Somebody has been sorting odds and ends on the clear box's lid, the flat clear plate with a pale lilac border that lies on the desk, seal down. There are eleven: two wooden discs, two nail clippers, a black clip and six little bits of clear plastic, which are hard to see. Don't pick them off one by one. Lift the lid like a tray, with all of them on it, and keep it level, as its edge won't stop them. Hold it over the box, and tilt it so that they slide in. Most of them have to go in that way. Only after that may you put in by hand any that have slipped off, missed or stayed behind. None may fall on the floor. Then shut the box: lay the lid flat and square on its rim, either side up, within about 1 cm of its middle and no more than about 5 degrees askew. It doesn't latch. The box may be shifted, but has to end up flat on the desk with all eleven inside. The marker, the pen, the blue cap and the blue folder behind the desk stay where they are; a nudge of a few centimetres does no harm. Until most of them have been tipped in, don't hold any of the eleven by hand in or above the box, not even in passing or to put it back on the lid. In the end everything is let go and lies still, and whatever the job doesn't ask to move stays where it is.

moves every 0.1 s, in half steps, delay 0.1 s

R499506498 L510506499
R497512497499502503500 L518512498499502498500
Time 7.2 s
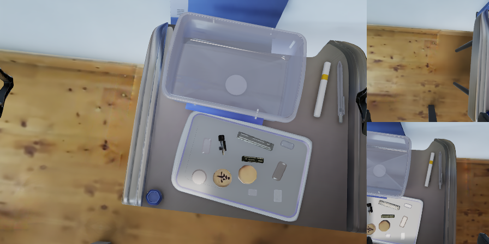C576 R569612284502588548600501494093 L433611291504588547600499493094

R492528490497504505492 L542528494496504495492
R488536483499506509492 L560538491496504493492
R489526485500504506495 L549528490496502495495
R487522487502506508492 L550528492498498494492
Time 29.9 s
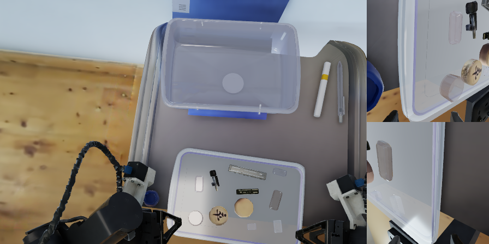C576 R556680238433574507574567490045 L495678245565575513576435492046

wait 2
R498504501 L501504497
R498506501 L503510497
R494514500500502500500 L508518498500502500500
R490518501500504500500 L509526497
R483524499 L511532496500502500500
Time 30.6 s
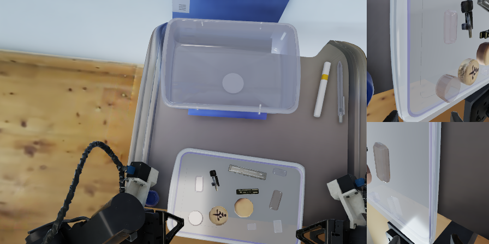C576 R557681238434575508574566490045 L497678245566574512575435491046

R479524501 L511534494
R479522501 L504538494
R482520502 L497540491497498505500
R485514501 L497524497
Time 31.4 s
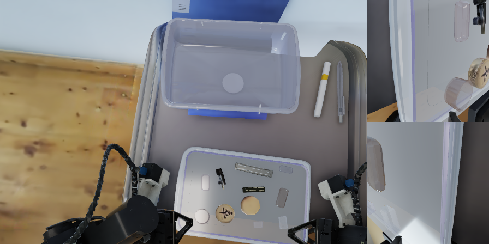C576 R554685238434575509574566489038 L500682244566574512575435489039

R491504499 L487516494
R493502498 L490514495
R496502499 L492510496
R498500501500500500485 L497504499498500501485
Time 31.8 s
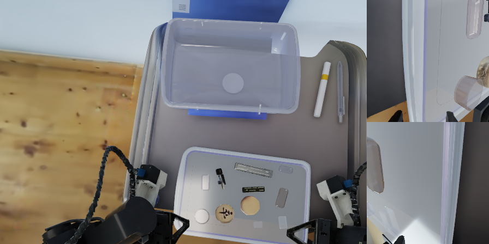C576 R553685238434574509574567488037 L499684244566574512575435490039

R498500501500500500485 L497504499498500501485
R500502500499498498488 L497502499499500503491
R501500497499498498491 L499502496501502502495
R501500497499498498491 L499502498501502502495
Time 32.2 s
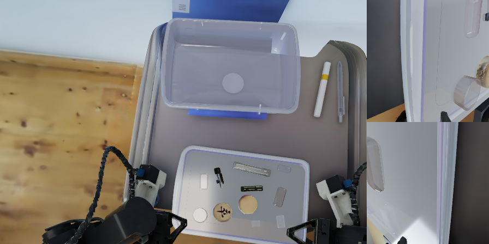C576 R553685238433574510573567489032 L499684244566574512575435491029

R501500497499498498491 L497502499500500500495
L497502499500500500488
hold
hold
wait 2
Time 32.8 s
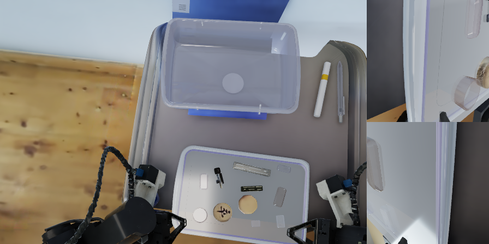C576 R553685238434574510573567489031 L499684244566574512575435492027

hold
R499498498 L499498498
R499496498 L500496500
R500488500 L501488502
R501478502 L501478504
R502468508498500501484 L503466509
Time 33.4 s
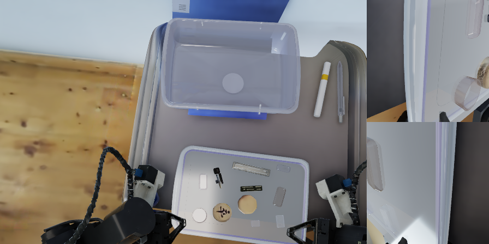C576 R553684238434575510574567490031 L498684244566574512575434493027

R504458511 L504456513
R506462513 L507458515503506503490
R506468511 L508462512503506503490
R504480507 L507474508503506503490
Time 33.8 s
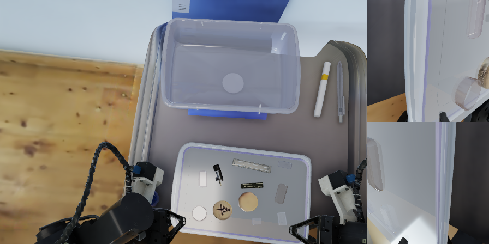C576 R553679240434575509574567490030 L499679245566575511575435494026

R503486503 L506482506504506501490
R503490503 L504484507506506500490
R503490503 L506484506506506500490
R503492503 L506484506506506500490
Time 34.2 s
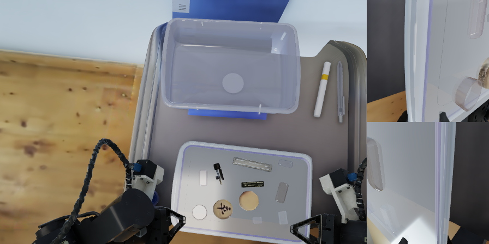C576 R553679240434575509574567490030 L498679245565575511576435494026

R505492503 L506486506506506500490
R505492503 L506486506506504500490
R504496501 L506490504506504500490
L503494503506504500490
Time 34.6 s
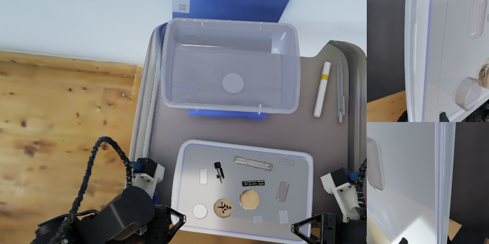C576 R553678241434574509574567490030 L499677246565575511576435494026

L503496503506504500490
L503496503506504500490
L503496503
hold
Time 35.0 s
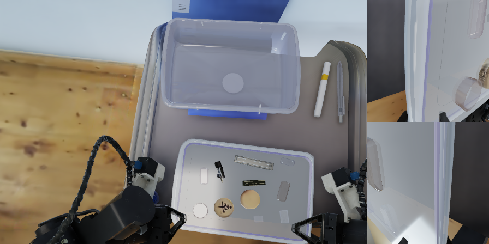C576 R553677241433574510573567490030 L499677246565575511576435493026

hold
hold
hold
R501492502 L503488501
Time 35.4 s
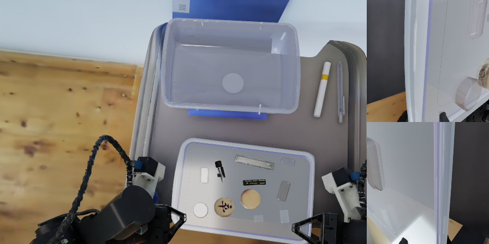C576 R553677241433574510573567490029 L499677246565575512576436492026

R500482506 L501478504
R501454515 L504452511
R501434523500500500490 L504430518502500499490
R500420538 L502418533
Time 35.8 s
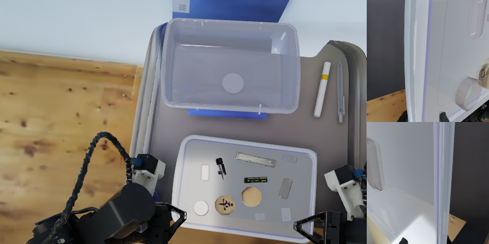C576 R554672243433574511573568491029 L499671249565575513576436491026

R497418547498498501490 L499416542500498500490
R494440565 L495438556
R494460571496500501490 L494458565
R494482565 L495480561496500499490
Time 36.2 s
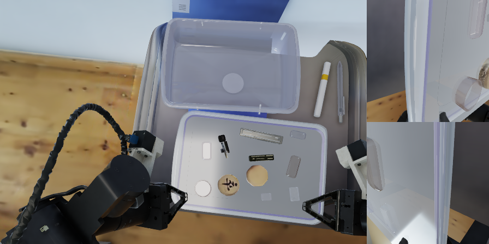C576 R553660252433573512573568494029 L499660257565575516576436490026

R493496570494500502490 L495492563
R494502578 L493498570499498498490
R494504590500498500490 L493500580
R496506564 L496502558
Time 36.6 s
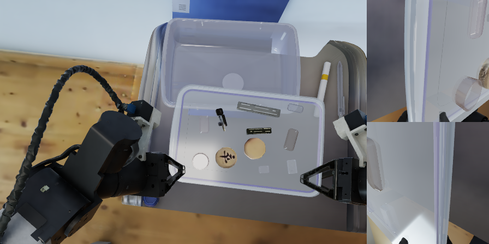C576 R552658265432573510573568493029 L498657270564575515576436491026

R497506568 L497502560
R495504575 L497500566504498499490
R496504596504498499490 L494500584
R497506573 L495500563
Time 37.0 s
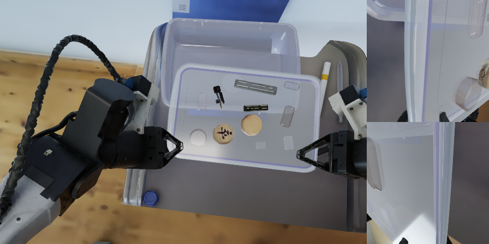C576 R552658276432573510573568494029 L497657280565575516576436491026

R496508571 L495502561
R495506575504500499490 L492502566504498499490
R494506597 L492502585
R495508575 L493504561
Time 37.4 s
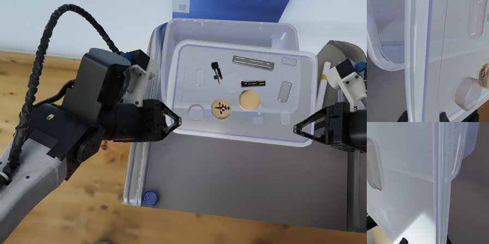C576 R551658287432572511572569496029 L496657291565574518576436489026

R495510575506500498490 L493504561
R494510578 L492504566502496499490
R494510597505498496490 L491504583
R493508606509498497490 L490504590508494499490
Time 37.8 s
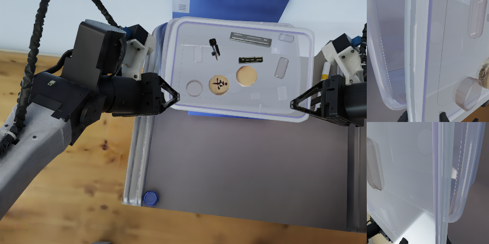C576 R550657296432572512572569497029 L496657301565574519576436488026

R492508604514498498490 L489502588513496500490
R495510573512500498490 L492502559510496499490
R498506559522500497490 L494500546519496500490
R500504551530500496490 L495498537527496499490
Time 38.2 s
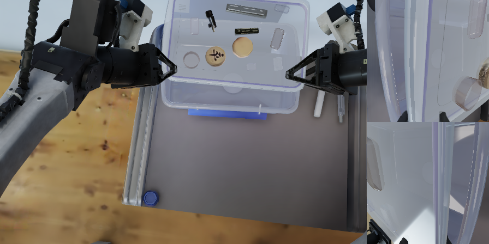C576 R549657309432571515572569501029 L495656313565572524576437485026

R502504550543500496490 L497498537539496498490
R502500546551500494490 L498498532545496496490
R503492541556500492490 L498492526553496495490
R507480546564500490490 L499478530559496495490
